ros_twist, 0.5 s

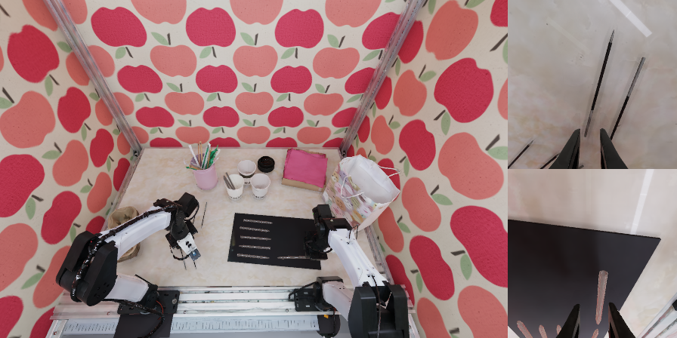R 153 -267 45, 2 18 -98, -100 -2 -3, 25. L 190 199 42, -8 -6 -100, -62 78 0, 18. Camera -114 -48 890, 63 -2 -78, -1 -100 1

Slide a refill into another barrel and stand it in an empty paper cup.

right_twist: {linear: {x: 0.000, y: 0.001, z: -0.002}, angular: {x: 0.00, y: 0.00, z: -0.01}}
right_gripper: {position: 0.025}
left_twist: {linear: {x: 0.000, y: 0.000, z: 0.000}, angular: {x: 0.00, y: 0.00, z: 0.00}}
left_gripper: {position: 0.019}
